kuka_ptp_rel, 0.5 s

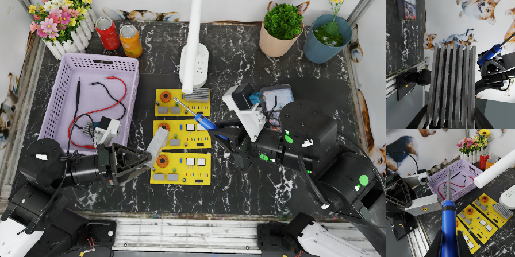R joints 42 60 78 -47 -19 7, 192 -55 369, 39 80 -46, 81 -53 -24, 17. L joints -24 35 34 -10 53 -85, 146 91 295, 22 -97 -10, 10 -8 99, 46. Camera -2 -3 895, 35 -1 -94, 2 -100 2

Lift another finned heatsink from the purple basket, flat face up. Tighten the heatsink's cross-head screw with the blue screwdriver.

R: PTP_REL {A1 -2.66, A2 2.24, A3 -2.10, A4 -1.84, A5 -12.33, A6 1.69}
R: GRIP(0.0)
L: PTP_REL {A1 0.24, A2 0.12, A3 -0.05, A4 0.09, A5 0.49, A6 0.25}
L: GRIP(2.4)
